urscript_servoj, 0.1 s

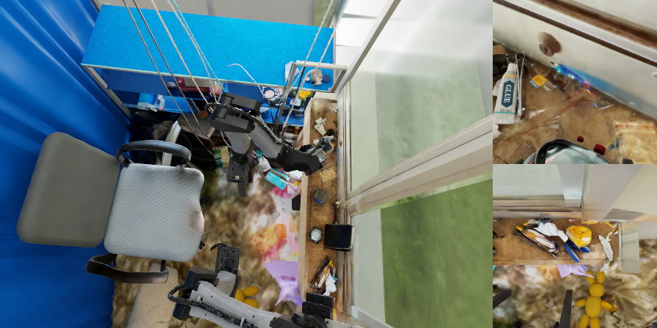R joints -12 77 98 -84 -6 -11, 274 -274 575, 45 0 -89, 0 -100 -1, 93. L joints -14 78 20 15 -34 -29, 315 246 330, 73 39 -56, 49 -87 3, 58. Camera 63 -113 1335, -3 29 -96, 99 11 0
servoj([-0.2159, 1.3470, 1.7063, -1.4699, -0.0993, -0.1928]) # right
rq_move(0) # right
servoj([-0.2459, 1.3583, 0.3434, 0.2689, -0.5897, -0.5133]) # left
rq_move(97) # left

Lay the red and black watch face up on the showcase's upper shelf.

servoj([-0.1079, 1.0422, 0.3644, -0.1869, -0.6356, -0.6361]) # left
rq_move(209) # left
